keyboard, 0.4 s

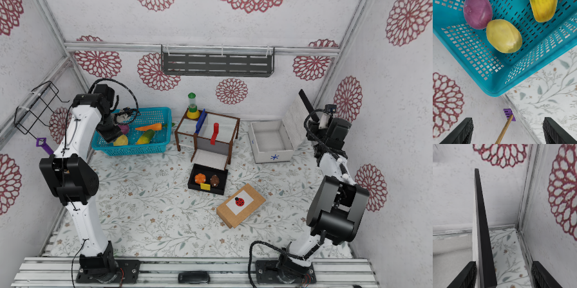R 424 632 638, 14 30 94, 99 -3 -14, 54. L -432 671 605, -31 90 30, 69 43 -58, 68. Camera 881, 1 77 64, 100 -2 0

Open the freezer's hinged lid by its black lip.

R> a10 r5 s39 k1 q1 x1 L> d42 f26 w62 i8 q4 l18
